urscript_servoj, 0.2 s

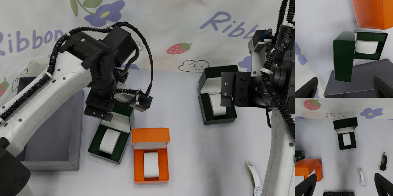R joints -13 76 97 -85 -7 -11, 271 -271 306, 45 1 -89, 0 -100 -1, 94. L joints -33 103 98 -80 -1 72, 296 44 175, 7 -3 -100, -96 26 -8, 90. Camera -12 -66 826, 44 2 -90, 4 -100 0
servoj([-0.2269, 1.3349, 1.6990, -1.4755, -0.1155, -0.1978]) # right
rq_move(0) # right
servoj([-0.5696, 1.8049, 1.7135, -1.4037, -0.0185, 1.2605]) # left
rq_move(12) # left

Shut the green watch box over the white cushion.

servoj([-0.5860, 1.8339, 1.7509, -1.4259, -0.0257, 1.2803]) # left
rq_move(13) # left
